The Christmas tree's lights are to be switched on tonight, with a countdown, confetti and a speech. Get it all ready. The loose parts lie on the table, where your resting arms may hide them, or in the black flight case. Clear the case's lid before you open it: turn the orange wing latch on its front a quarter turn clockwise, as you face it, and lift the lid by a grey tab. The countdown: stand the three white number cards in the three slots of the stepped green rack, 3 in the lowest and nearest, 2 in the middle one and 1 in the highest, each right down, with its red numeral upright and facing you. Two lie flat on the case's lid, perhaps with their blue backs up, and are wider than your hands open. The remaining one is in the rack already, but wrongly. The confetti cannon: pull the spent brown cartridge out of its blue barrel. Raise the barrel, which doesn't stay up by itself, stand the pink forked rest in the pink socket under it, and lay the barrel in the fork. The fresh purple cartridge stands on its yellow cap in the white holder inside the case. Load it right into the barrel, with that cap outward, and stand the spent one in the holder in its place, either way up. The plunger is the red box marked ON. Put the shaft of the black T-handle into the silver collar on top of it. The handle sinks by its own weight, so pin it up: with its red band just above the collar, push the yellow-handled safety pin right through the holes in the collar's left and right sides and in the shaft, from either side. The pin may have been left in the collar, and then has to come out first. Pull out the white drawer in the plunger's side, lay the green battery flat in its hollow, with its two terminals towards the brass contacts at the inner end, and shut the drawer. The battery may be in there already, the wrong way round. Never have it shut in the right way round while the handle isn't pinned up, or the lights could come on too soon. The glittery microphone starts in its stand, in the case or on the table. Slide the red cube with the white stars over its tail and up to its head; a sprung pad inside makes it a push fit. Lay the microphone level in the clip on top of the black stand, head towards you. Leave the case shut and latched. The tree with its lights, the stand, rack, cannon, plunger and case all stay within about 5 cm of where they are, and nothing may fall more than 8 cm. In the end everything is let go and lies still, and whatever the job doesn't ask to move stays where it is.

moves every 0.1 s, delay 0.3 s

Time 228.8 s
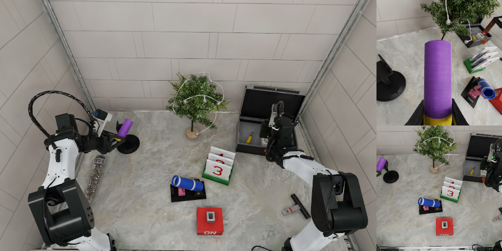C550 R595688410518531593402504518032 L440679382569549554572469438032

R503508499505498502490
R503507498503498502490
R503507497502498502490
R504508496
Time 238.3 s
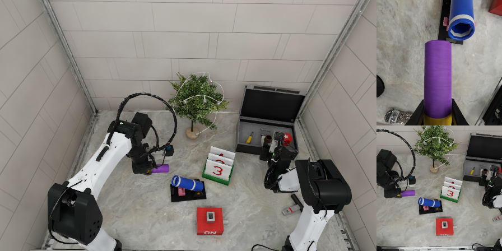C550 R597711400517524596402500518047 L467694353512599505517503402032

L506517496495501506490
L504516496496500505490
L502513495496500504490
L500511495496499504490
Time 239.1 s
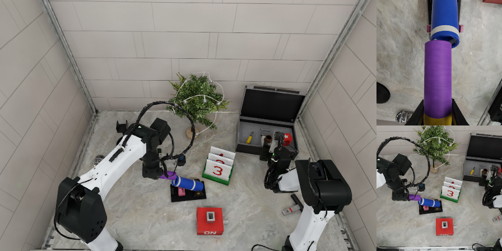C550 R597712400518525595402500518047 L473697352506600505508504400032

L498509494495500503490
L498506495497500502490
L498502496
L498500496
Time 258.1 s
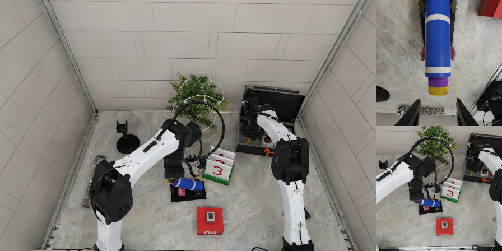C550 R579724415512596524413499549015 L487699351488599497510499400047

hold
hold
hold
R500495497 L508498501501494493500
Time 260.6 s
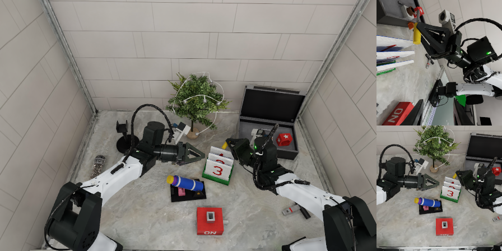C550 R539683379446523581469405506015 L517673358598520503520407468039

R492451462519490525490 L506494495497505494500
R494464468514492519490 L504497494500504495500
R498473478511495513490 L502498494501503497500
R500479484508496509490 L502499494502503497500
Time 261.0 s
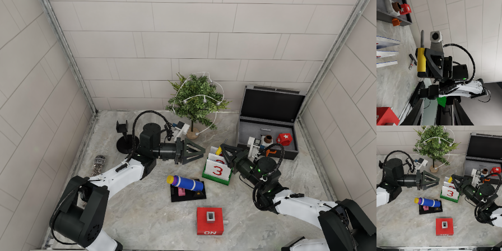C550 R533674368435494576494401487015 L518671359600509500509402480039

R502484488506498507490 L501501494502503498500
R502486489505498505490 L501501494502503498500
R502488490505498504490 L501502495
R502489490505498504490 L501501497
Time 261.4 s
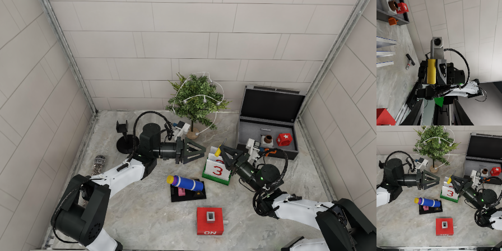C550 R532670365434485573502402482015 L519670358600508499507402480039

R502489491505499504490
R501489493504499503490
R501490495503499502490
R501493498
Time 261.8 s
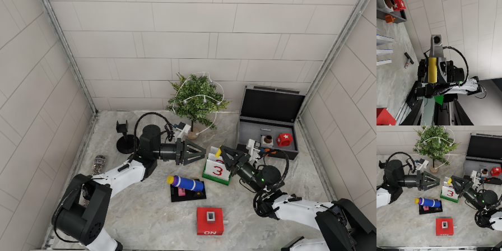C550 R532670364433483572504402481015 L519670357600506497505402479039

R501497499
hold
R500502501
R500503501
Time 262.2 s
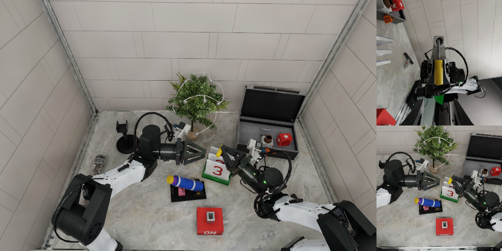C550 R532667362433479571507403477015 L519670357600506497505402478039

R500502501
R500502501
R500502501
R500502501
R500502501
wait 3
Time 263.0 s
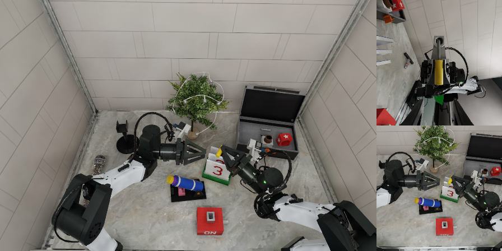C550 R532667362433479571506403478015 L519670357600506497505402478039

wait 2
L507500502500498500500
L515499504500497499500
L522499504500497499500
L525496505501497498500
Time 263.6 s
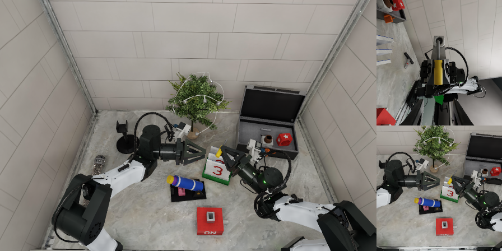C550 R532668362433480571506403478015 L519670357600506497505402479039

L522491506502497498500
L519486507504498497500
L515483507505498496500
L514484506505499496500
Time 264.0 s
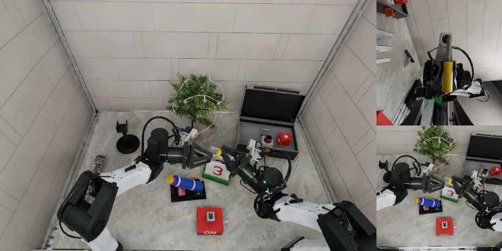C550 R532668362433480571506403478015 L526675355600509496508402484039

L511486504505499497500
R498499498 L509486503504500497500
R497500497 L508486502504500497500
R498499498 L504487504504499497500
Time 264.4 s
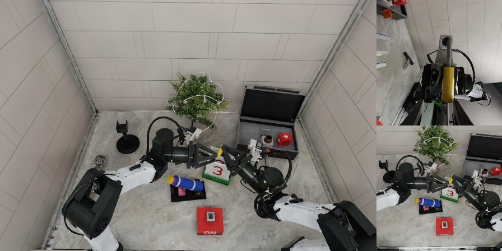C550 R533668363434480573506403478015 L529674356600508498507402483039

L502486505504499497500
L502486505504499497500
L501487504504499498500
L501491503503499498500
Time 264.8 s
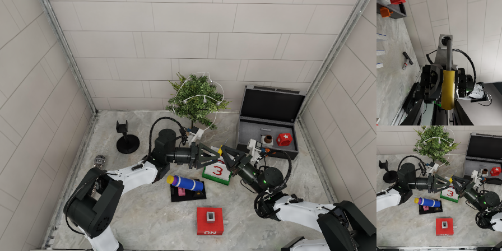C550 R532668362433480571506403478015 L531674355600508497507402483039

L500496501
L500498500
hold
hold
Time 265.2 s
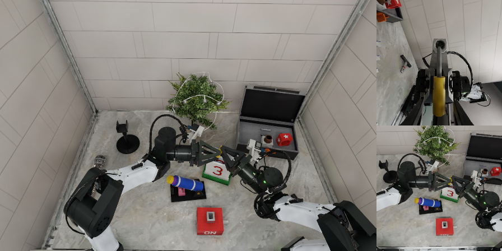C550 R532668362432480571506403478015 L531671357600505498505402480039

hold
L500500499500500500461
L500500499500500500461
L500500499500500500482
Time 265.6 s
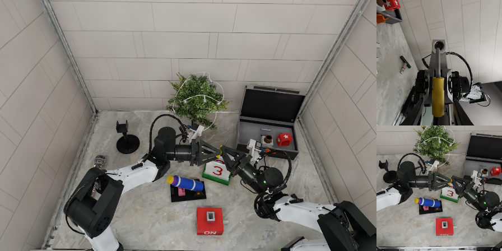C550 R532667362432480571506403478015 L531671357600505498505402479039

L499500499500500500486
L500501499500500500486
L500500499500500500486
R500500500500500500523 L500500499
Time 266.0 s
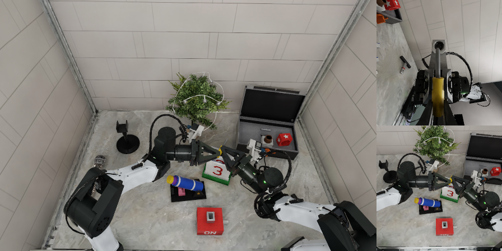C550 R532667362432480571506403478015 L531671357600505498505402479015

R500500500500500500523 L500500499
R507503494500500500519 L500501499
R514506487 L499500500
R523510478
R527513474
R526510478
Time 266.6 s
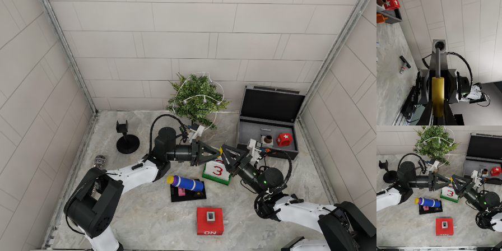C550 R533667361432479571507403478036 L532671357600505498505402479015

R520509483499500500500
R511510491497500499500
R504513497495499498500
R501515501495499498500
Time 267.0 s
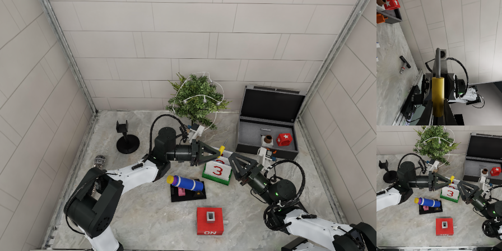C550 R541667353434476571507404474036 L532671357600505498505402479015

R501515502495500498500
R501513502495500499500
R502513502495500499500
R501512502496500499500
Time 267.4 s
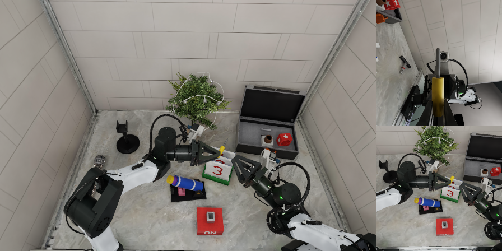C550 R542667351433476570507404474036 L532671357600505498505402479015

R501510502497500499500
R500506501
hold
R500498499
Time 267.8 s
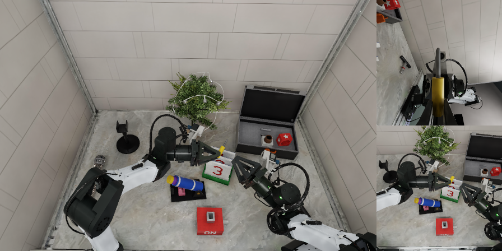C550 R542670352433479571506403477036 L531671356600505498505402479015

R500498499
R500498499
R500498500
R500498500
R500498500
R500498499
hold
R500498500
R503515500494499494510
R507532500487497488510
R519549499479498483505
R528562497473499480500
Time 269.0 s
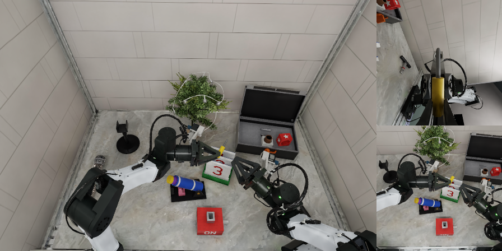C550 R542671352433480571506402479040 L531671356600505498505402479015

R535569494467502480500
R539573491463503480500
R543572489459506482500
R547566487458509483500
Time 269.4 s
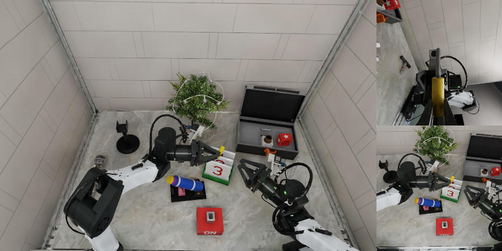C550 R552682353435502576492400496046 L531671356600505498505402479015

R548560483457510483500
R549555478456510483500
R549550473454507483500
R550547469452506483500
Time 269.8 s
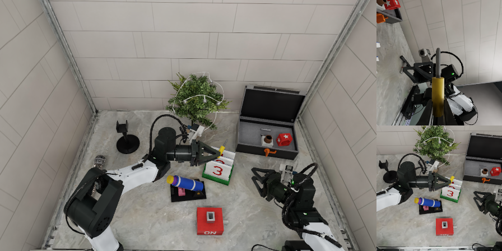C550 R568700352449540576480408535046 L531671356600505498505402479015

R551539463451502484500
R551532458451498485500
R554524456451495488500
R556520453451492491500
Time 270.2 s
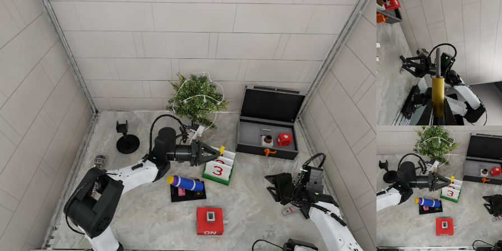C550 R585713348465576555476436573046 L531671356600505498505402479015

R553517455456491495500
R548513457462491499500
R532511463471493501500
R520508470478495503500
